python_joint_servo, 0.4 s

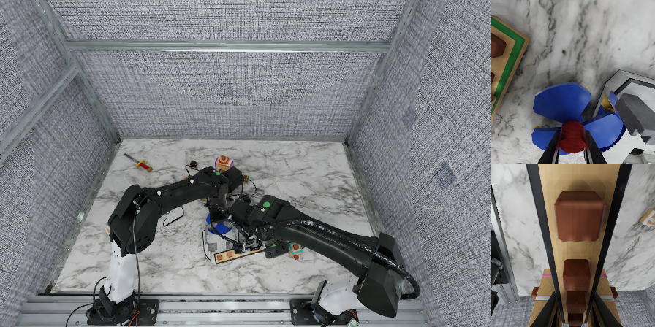R joints 57 81 70 -85 19 -45, 161 -159 153, 21 -26 -94, 96 25 15, 31. L joints -43 120 94 -63 -1 28, 294 28 46, 2 0 -100, -95 -31 -2, 24. Camera -128 -60 869, 64 -1 -77, 0 -100 1
right.servo_j([0.991, 1.410, 1.222, -1.477, 0.331, -0.793])
right.gripper.move(0.031)
left.servo_j([-0.753, 2.098, 1.645, -1.102, -0.014, 0.493])
left.gripper.move(0.024)

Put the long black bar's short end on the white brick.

right.servo_j([1.204, 1.523, 1.279, -1.502, 0.511, -0.163])
right.gripper.move(0.000)
left.servo_j([-0.748, 2.104, 1.652, -1.108, -0.004, 0.494])
left.gripper.move(0.000)
